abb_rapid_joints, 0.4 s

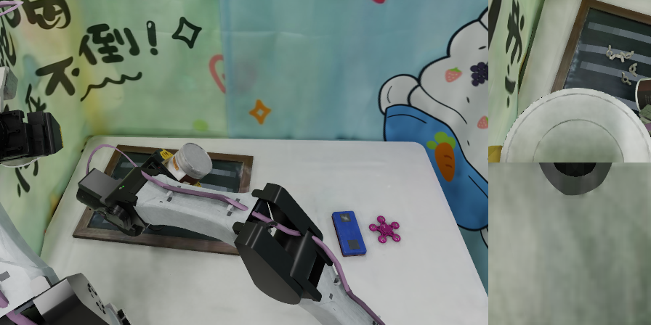R joints 68 134 117 -59 67 -69, 326 167 166, 89 -25 -38, 44 70 56, 75. L joints 43 74 104 -88 16 22, 215 366 353, 57 14 -81, 27 -96 2, 78. Camera -118 -2 726, 65 5 -76, 7 -100 -1
T_ROB_R: MoveAbsJ [68.0,133.5,117.4,-58.6,66.9,-69.1], vmax, fine, tool0;
T_ROB_R: g_MoveTo 74.9;
T_ROB_L: MoveAbsJ [42.5,73.5,104.5,-88.2,16.3,21.7], vmax, fine, tool0;
T_ROB_L: g_MoveTo 77.5;

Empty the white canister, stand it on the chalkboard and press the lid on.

T_ROB_R: MoveAbsJ [67.5,131.6,115.5,-62.3,67.6,-68.9], vmax, fine, tool0;
T_ROB_R: g_MoveTo 33.5;
T_ROB_L: g_MoveTo 66.8;
